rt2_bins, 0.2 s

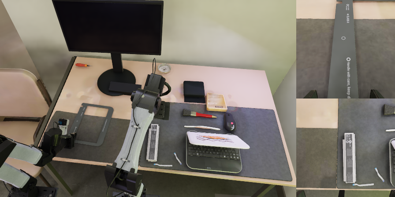R 272 -281 304, 47 -1 -89, -3 -100 -1, 92. L 303 140 29, 83 -9 -55, -10 -99 1, 57. Camera -288 -311 1076, 63 5 -77, 7 -100 0

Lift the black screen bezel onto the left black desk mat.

0 128 128 128 128 128 128 0 128 128 123 128 128 128 99
